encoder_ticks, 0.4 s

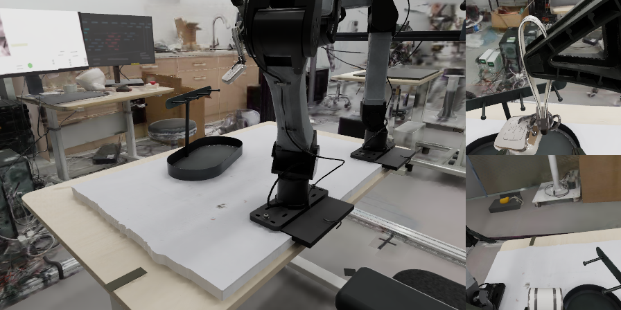R joints 27 92 87 -32 -68 -21, 274 88 333, -16 96 -23, 97 10 -23, 15. L joints -72 56 56 -49 -70 -46, 214 85 297, 96 8 -26, 8 -100 -2, 40. Camera -306 743 327, 64 -69 -34, -74 -68 0
2360,3096,3036,1687,1278,1804,15,1233,2690,2690,1489,1252,1526,40

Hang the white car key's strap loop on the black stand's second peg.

2360,3096,3036,1689,1278,1804,1,1214,2700,2682,1500,1210,1511,40
